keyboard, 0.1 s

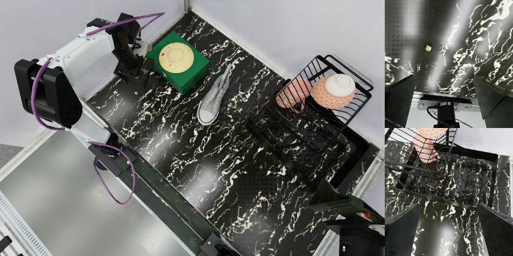R 332 417 -48, 47 34 81, 86 2 -51, 84. L -232 662 357, 8 100 4, 93 -6 -37, 83. Camera 763, 0 97 24, 100 0 0

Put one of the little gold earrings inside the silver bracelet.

L> a3 f9 s4 q1
